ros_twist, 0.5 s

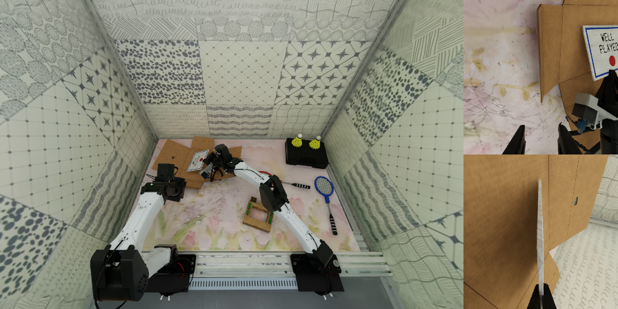R 511 212 62, 41 78 -47, 12 47 88, 3. L 293 286 131, 50 -12 -86, 84 -18 51, 29. Camera -94 53 859, 63 0 -77, 0 -100 0

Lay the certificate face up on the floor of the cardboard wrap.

right_twist: {linear: {x: -0.001, y: 0.002, z: -0.007}, angular: {x: -0.02, y: 0.01, z: -0.01}}
right_gripper: {position: 0.052}
left_twist: {linear: {x: 0.000, y: 0.000, z: 0.000}, angular: {x: 0.00, y: 0.00, z: 0.00}}
left_gripper: {position: 0.029}
